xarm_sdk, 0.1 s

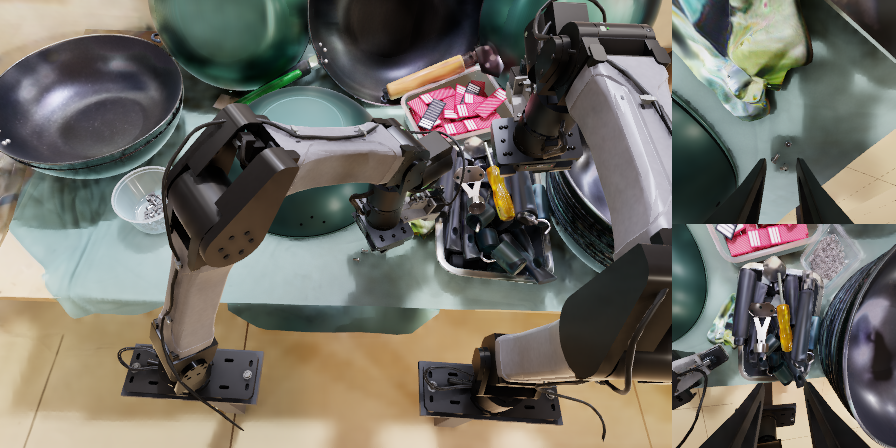R 282 -248 206, 23 -13 -96, 5 -99 15, 43. L 235 -53 36, -2 2 -100, -89 -45 1, 33. Camera -123 -7 711, 50 4 -86, 6 -100 -1
right.set_servo_cartesian([281.7, -248.5, 206.3, 171.2, -12.5, 5.1])
right.set_gripper_position(401)
left.set_servo_cartesian([234.5, -52.7, 35.5, 179.5, 1.7, -63.1])
left.set_gripper_position(304)

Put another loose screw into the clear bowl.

right.set_servo_cartesian([281.7, -248.5, 206.4, 171.1, -12.6, 5.1])
right.set_gripper_position(402)
left.set_servo_cartesian([233.0, -59.3, 17.5, 180.1, 0.5, -63.6])
left.set_gripper_position(314)
